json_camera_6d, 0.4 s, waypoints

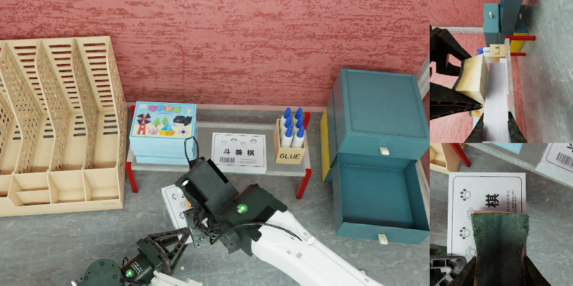R -11 149 793, -20 18 96, 92 -30 24, 47. L -60 182 803, 73 -53 44, -5 60 80, 23. Camera 925, 2 -58 -82
{"right": {"position": [-0.011, 0.149, 0.793], "rotation": [-0.329, -0.939, 0.105, 0.923, -0.296, 0.245], "gripper": 0.047}, "left": {"position": [-0.060, 0.182, 0.803], "rotation": [0.683, 0.602, -0.414, -0.046, 0.601, 0.798], "gripper": 0.023}}

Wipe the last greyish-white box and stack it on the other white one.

{"right": {"position": [-0.001, 0.139, 0.739], "rotation": [-0.332, -0.942, 0.046, 0.922, -0.314, 0.225], "gripper": 0.042}, "left": {"position": [-0.068, 0.174, 0.803], "rotation": [0.710, 0.556, -0.432, 0.009, 0.606, 0.795], "gripper": 0.000}}
